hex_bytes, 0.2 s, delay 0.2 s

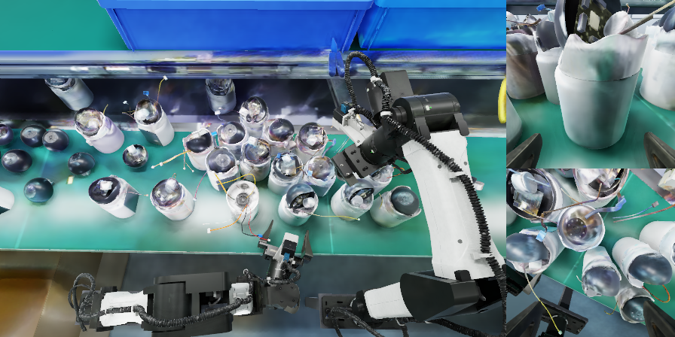R 229 584 261, -5 99 14, 85 -2 52, 93. L 97 783 154, 28 8 96, 96 2 -28, 93. Camera 825, 0 92 39, 100 0 0

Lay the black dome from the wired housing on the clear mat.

82A6928298187E8850000800800800800800800012
